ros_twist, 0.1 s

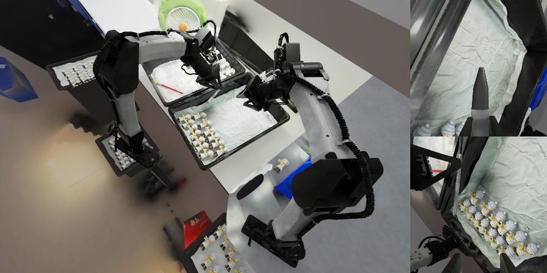R 321 10 223, 2 62 -79, 6 -78 -62, 37. L 390 142 141, 18 -64 -75, 9 -75 66, 15. Camera -84 -90 721, 38 24 -90, 54 -84 0

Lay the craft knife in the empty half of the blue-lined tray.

right_twist: {linear: {x: 0.008, y: 0.116, z: -0.080}, angular: {x: 0.08, y: 0.06, z: 0.00}}
right_gripper: {position: 0.036}
left_twist: {linear: {x: -0.008, y: -0.030, z: -0.005}, angular: {x: 0.00, y: 0.00, z: 0.00}}
left_gripper: {position: 0.000}
